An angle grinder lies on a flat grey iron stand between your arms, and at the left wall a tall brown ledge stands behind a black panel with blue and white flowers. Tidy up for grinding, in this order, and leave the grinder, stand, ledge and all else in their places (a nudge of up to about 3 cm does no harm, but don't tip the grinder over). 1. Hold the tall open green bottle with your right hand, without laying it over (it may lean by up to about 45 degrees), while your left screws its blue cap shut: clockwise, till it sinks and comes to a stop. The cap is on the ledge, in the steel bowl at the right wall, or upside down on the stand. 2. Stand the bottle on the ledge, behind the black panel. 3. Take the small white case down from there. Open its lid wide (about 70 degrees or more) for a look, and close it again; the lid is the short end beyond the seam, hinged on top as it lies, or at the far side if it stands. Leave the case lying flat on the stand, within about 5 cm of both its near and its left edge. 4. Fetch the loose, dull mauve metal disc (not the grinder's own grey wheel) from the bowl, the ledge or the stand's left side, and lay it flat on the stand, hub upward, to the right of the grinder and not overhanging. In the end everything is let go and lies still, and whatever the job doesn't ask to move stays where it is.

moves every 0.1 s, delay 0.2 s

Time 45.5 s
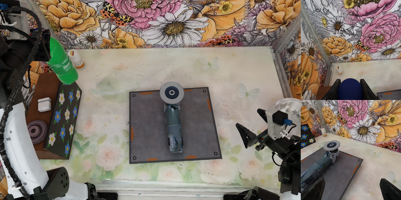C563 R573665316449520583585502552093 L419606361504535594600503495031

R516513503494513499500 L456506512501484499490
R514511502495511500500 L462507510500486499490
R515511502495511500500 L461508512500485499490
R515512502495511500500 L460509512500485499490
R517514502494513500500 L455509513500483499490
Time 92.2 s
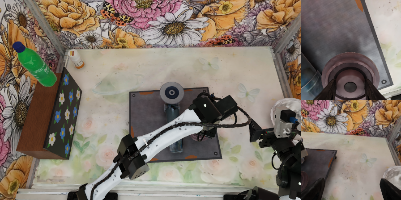C563 R589673319487532594599500513093 L541701318508598518592500461045

L506506506504498499490
L505510506503498500490
L504511505503498500490
L505507506503498500490
L505506505503498500490
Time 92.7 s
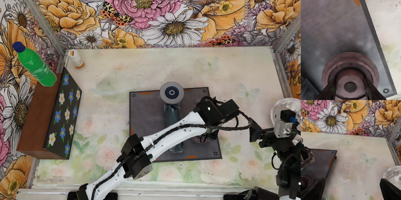C563 R589673319487532594599500513093 L543706317506598517592501461045

L505503506504498499490
L505501506504498499490
L504502505504498499490
L504499505504499499490
L503498504504499499490
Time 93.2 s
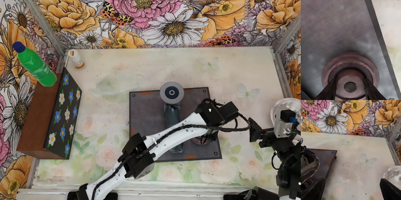C563 R589673319487532594599500513093 L543711318505599516592502461045

L502497504503499500490
L501497503503499500490
L501497503503499500490
L501497503
L501497503
